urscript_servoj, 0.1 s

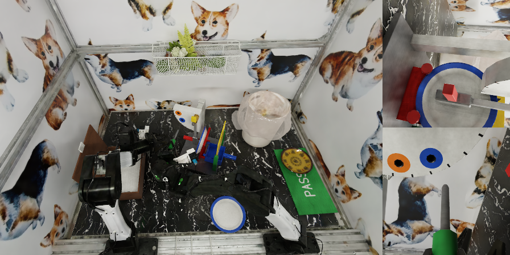R joints 68 130 94 27 72 88, 351 147 198, 100 -6 -7, -8 -21 -97, 18. L joints 4 105 50 25 61 -63, 421 187 139, 48 -84 -25, 13 -22 97, 42. Camera -128 69 894, 63 -1 -77, -3 -100 -1
servoj([1.1917, 2.2776, 1.6343, 0.4694, 1.2607, 1.5355]) # right
rq_move(204) # right
servoj([0.0698, 1.8383, 0.8812, 0.4325, 1.0561, -1.1023]) # left
rq_move(137) # left

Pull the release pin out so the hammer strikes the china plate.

servoj([1.2006, 2.2412, 1.6251, 0.4825, 1.2688, 1.5471]) # right
rq_move(255) # right
rq_move(134) # left
